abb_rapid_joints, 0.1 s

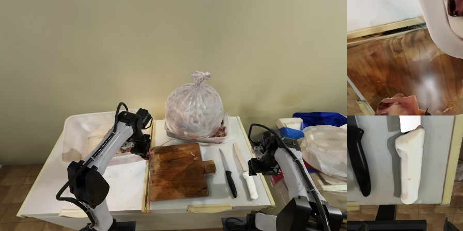R joints -16 76 64 -78 0 -14, 200 -366 152, 1 -1 -100, -2 -100 1, 64. L joints -24 106 104 -88 8 -101, 302 151 195, -4 -13 -99, 97 -22 -1, 31. Camera -89 6 886, 68 0 -74, -3 -100 -3
T_ROB_R: MoveAbsJ [-15.8,76.1,63.9,-77.9,0.4,-14.3], vmax, fine, tool0;
T_ROB_R: g_MoveTo 63.6;
T_ROB_L: MoveAbsJ [-23.8,105.6,103.9,-87.8,8.2,-100.5], vmax, fine, tool0;
T_ROB_L: g_MoveTo 31.4;

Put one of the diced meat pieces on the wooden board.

T_ROB_R: g_MoveTo 63.7;
T_ROB_L: MoveAbsJ [-27.9,100.2,99.8,-86.8,7.7,-104.2], vmax, fine, tool0;
T_ROB_L: g_MoveTo 0.0;
